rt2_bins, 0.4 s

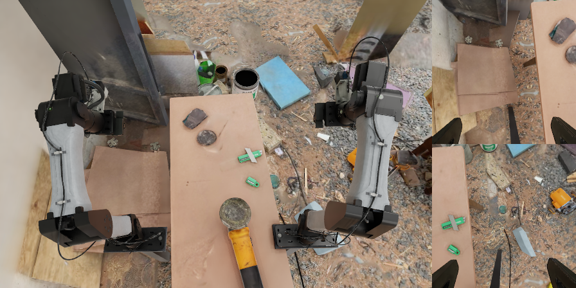R 277 -340 311, 46 0 -89, -1 -100 -1, 92. L 281 329 299, 45 0 -89, -2 -100 -1, 92. Camera -167 -8 967, 49 1 -87, -2 -100 -2

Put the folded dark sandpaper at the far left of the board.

0 128 128 128 128 128 128 0 155 99 103 128 131 104 0
